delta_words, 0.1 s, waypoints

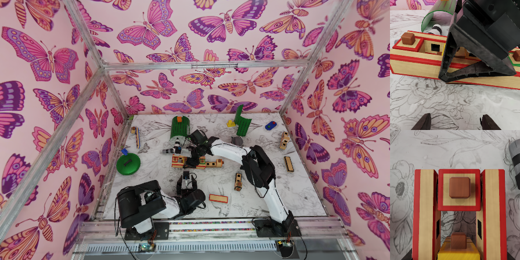R -67 837 437, -63 77 -4, -1 4 100, 67. L -53 843 345, -5 33 94, 100 2 5, 52. Camera 888, -1 78 62, 100 1 0

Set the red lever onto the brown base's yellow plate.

R down 2 near 4 tipaway 1 close 41 L right 1 tipaway 0 open 1
